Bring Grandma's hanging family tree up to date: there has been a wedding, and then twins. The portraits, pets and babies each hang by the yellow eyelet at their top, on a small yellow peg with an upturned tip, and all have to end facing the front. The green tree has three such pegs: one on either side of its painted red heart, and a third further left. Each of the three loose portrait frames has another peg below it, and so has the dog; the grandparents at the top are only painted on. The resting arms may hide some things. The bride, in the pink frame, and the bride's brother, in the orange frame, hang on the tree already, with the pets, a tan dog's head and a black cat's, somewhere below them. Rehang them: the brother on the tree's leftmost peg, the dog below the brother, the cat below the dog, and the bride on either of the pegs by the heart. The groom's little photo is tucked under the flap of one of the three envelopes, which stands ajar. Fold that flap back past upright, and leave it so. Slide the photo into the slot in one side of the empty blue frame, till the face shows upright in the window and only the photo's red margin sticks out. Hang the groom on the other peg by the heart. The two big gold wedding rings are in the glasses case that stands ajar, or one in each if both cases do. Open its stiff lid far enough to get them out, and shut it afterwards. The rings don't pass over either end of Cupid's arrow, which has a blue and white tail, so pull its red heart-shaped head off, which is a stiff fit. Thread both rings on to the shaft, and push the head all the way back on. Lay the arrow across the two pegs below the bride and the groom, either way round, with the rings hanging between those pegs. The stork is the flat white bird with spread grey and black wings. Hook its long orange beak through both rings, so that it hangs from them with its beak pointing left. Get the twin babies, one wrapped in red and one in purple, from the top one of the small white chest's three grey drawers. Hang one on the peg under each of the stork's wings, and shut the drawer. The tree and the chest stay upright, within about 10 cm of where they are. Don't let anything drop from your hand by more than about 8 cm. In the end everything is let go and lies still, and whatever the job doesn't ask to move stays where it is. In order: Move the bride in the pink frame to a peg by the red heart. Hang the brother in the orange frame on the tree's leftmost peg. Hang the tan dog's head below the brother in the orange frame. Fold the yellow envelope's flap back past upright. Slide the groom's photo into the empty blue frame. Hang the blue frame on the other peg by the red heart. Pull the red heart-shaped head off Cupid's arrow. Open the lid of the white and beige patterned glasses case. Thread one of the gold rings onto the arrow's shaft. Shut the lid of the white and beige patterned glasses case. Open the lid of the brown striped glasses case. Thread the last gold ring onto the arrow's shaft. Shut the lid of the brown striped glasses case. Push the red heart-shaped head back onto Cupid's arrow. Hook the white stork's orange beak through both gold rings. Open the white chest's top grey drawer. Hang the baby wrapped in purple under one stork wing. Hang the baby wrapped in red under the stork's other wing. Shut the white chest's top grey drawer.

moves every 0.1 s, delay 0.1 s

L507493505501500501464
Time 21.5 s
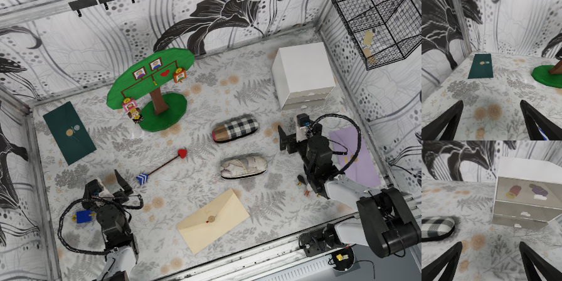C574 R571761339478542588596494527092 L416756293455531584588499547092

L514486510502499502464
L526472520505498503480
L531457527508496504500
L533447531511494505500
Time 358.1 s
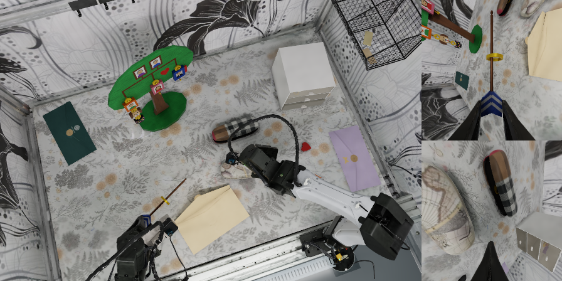C574 R542758314492581558510443581000 L456733259498571570558558443031

R497486511510472492500
R495491513509475493500
R493495515507479495500
R490497515506483497500
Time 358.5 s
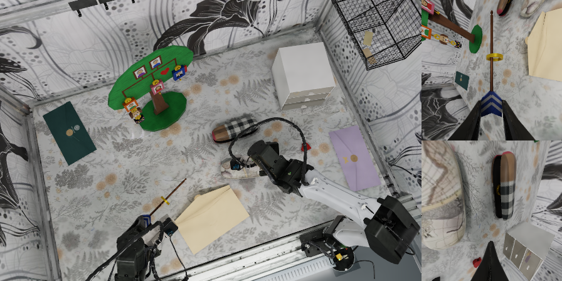C574 R544758318487579560485439577000 L456733259498571570558558443031

R489500513505488500500
R490503509503492501500
R491504507502495502500
R492502508502497502500
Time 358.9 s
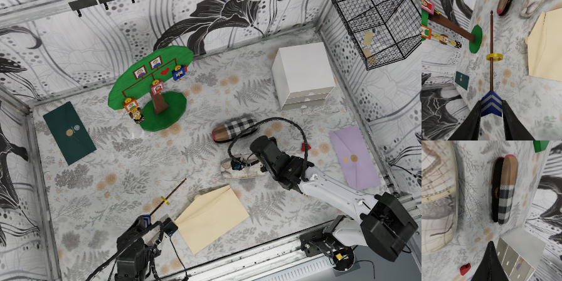C574 R543759321484578561475437573000 L456733259498571570558558443031

R492502508502498503500
R493503508501499503500
R494501506501499503500
R495499504501499503500
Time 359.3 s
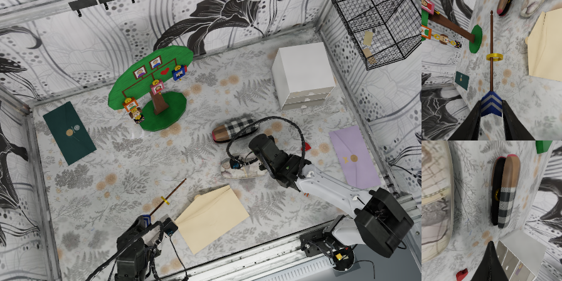C574 R542761323483577561473437573000 L456733259498571570558558443031

R495496503502499503500
R495496502501499503500
R496496502501500503500
R496497501
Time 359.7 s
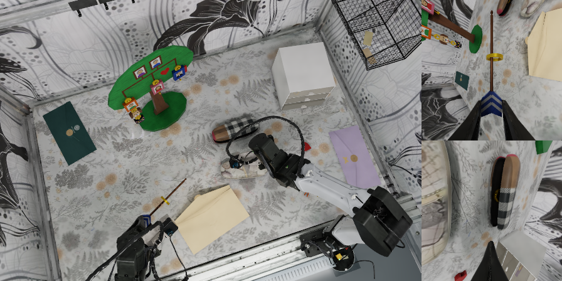C574 R541762324482577561473436572000 L456733259498571570558558443031

R496497501
R496497501
R496497501
R496497501
R497497501
R497497501
R498498500
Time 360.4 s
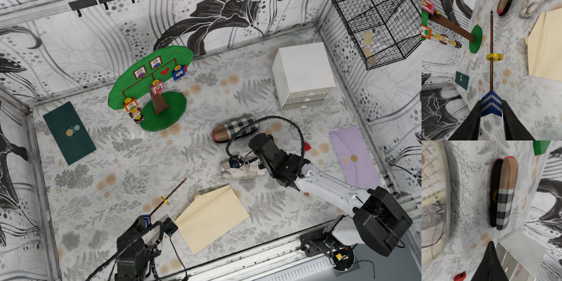C574 R541761324481577562473436572000 L456733259498571570558558443031

hold
hold
hold
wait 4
R498504504
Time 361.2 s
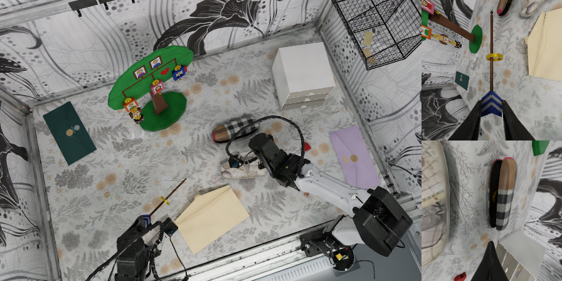C574 R540761324481577561474436572000 L456733259498571570558558443031

R496509509500502500500
R497509508
R497510510
R496505512502503501500
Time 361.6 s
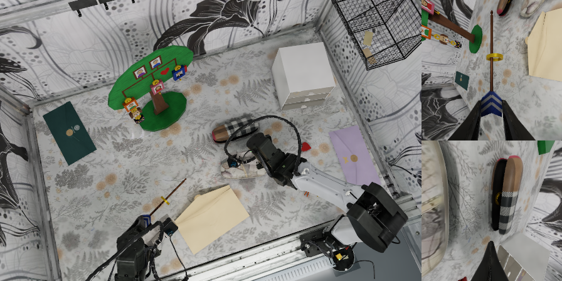C574 R540765325482578560474437573000 L456733259498571570558558443031

R495503513502503502500
R495502512502502501500
R496500512502502501500
R495499513502503501500
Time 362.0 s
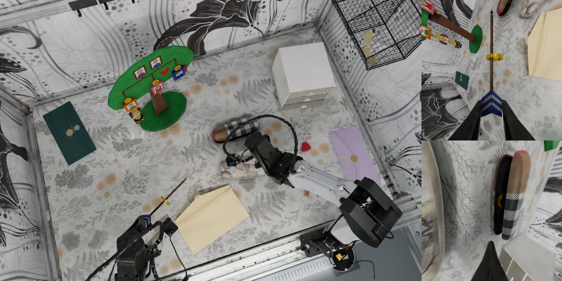C574 R539768326482578560475437574000 L456733259498571570558558443031

R495500514502503501500
R496501513502503501500
R498499511503503501500
R499497510503502500500
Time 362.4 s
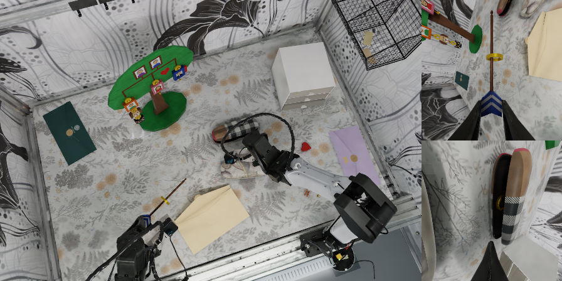C574 R538770328483578560476437574000 L456733259498571570558558443031

R499495509503502500500
R500496507
R500496507
R500496507
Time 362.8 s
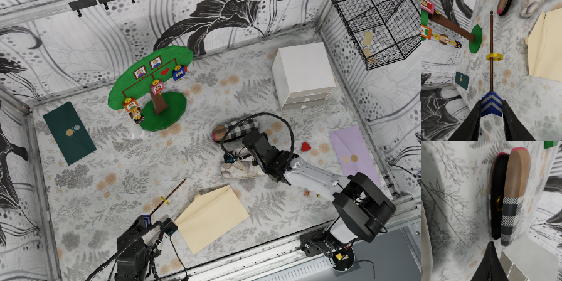C574 R538769329482577561477436574000 L456733259498571570558558443031

R500496507
R500496507
R500496507
R500497505
R501498503
hold
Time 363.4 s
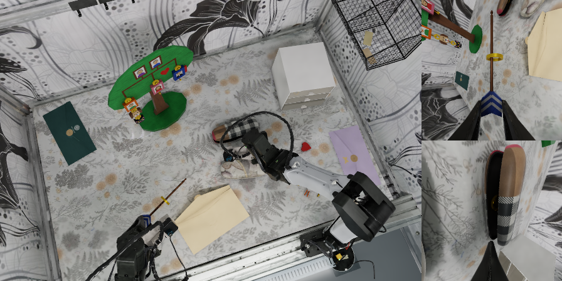C574 R537769330483576562478435573000 L456733259498571570558558443031

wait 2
R500502503
R499504505
R498506507500499500500
R497506507
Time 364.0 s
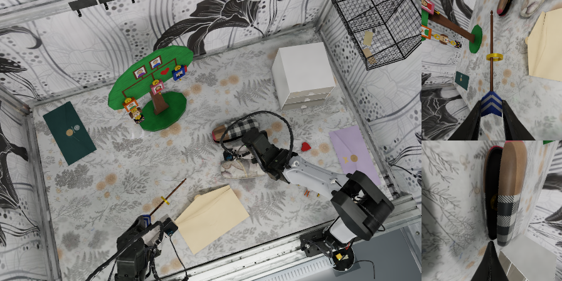C574 R538770331484576563478435573000 L456733259498571570558558443031

R497505506
R495504506500497500500
R495505506500496500500
R494505506500497500500
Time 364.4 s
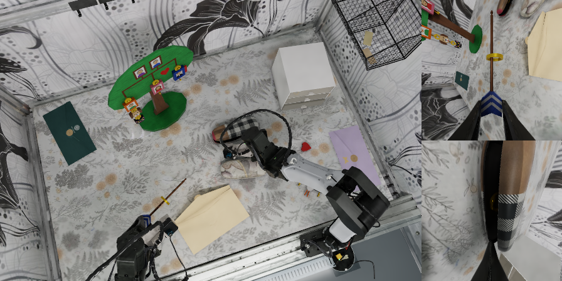C574 R538771333485576563479435573000 L456733259498571570558558443031

R495506505500497500500
R494506504500497501500
R495506504500497501500
R495506504500497500500
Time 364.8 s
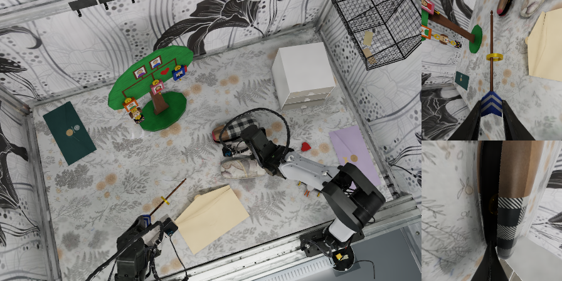C574 R537773335485576563479435573000 L456733259498571570558558443031

R496507503500497500500
R496507502500497500500
R496505500499497500500
R497503499499497500500
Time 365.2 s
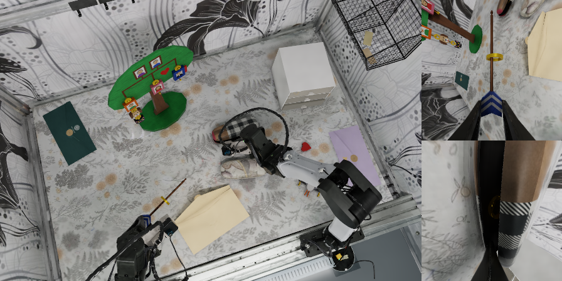C574 R537775336485576564479435573000 L456733259498571570558558443031

R497503498499497500500
R498503498499497500500
R498503498499497500500
R498503498499497499500
R498503498499497499500
R498503498499497499500
R498502498499497499500
R498502498499497500500
R498502498499497500500
R498502498499497500500
R498502498
R498502498
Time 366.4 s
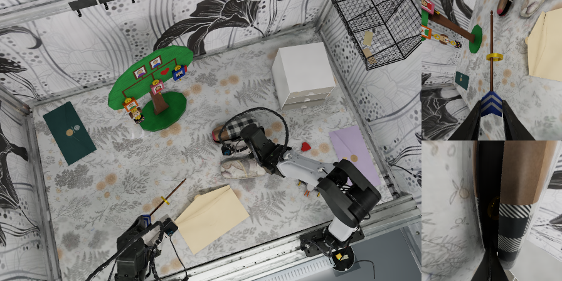C574 R537776337484576563479435573000 L456733259498571570558558443031

R499502498
R499502498
R500502498
R501502498
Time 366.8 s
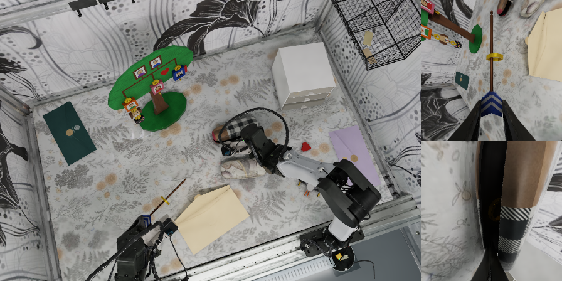C574 R536776336483576563478435573000 L456733259498571570558558443031

R501502498
R501502498
R501502498
R501502498
R501502498
R501502498
R501502498
R501502498
R501502498
R501502499
R501502499
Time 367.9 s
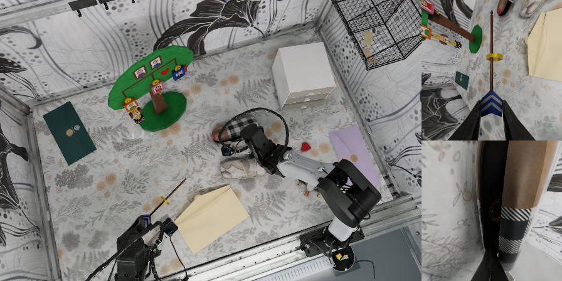C574 R536776336482576563478435572000 L456733259498571570558558443031

R501502499
R501501499
R501502499
R501502499
R501501499
R501501499
R501502499
R501502499
R501502499
R501501499
R501501499
R501502499
R501502499
R501501499
R501501499
R501502499
R501501499
R501502499
R501501499
R501501499
R501503499
R501504499
R501504499
R501504499
R501504499
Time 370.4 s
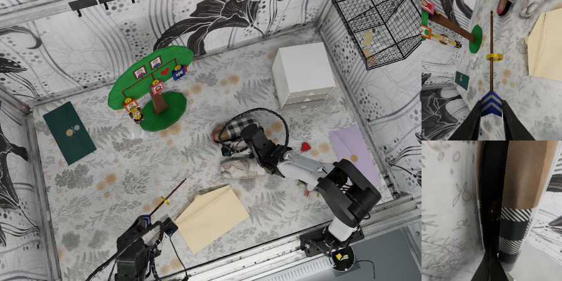C574 R536776336482575563478434572000 L456733259498571570558558443031

R502504498
R502503498
R502503498
R502503498
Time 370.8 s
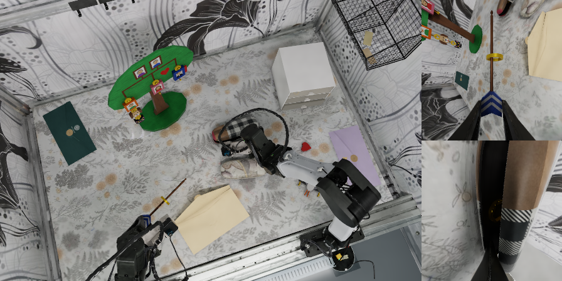C574 R536776337482575563478434572000 L456733259498571570558558443031

R502503498
R502503498
R502503498
R502503498
R502503498
R502503498
R502503498
R501503498
R501503498
R501503498
R502503498
R502503498
R502503498
R501503498
R501503498
R502503498
R501503498
R501503498
R501501500499500499514
R501500501499500499509
R500499502499500498514
R500499502498500498506
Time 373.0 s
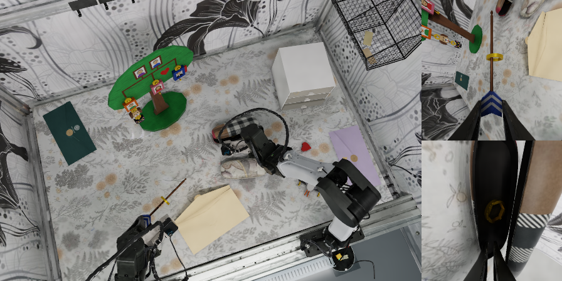C574 R536775337481574564478433571011 L456733259498571570558558443031

R500499503497500498513
R500499502497500498509
R500499503497500498513
R500500502497500498509
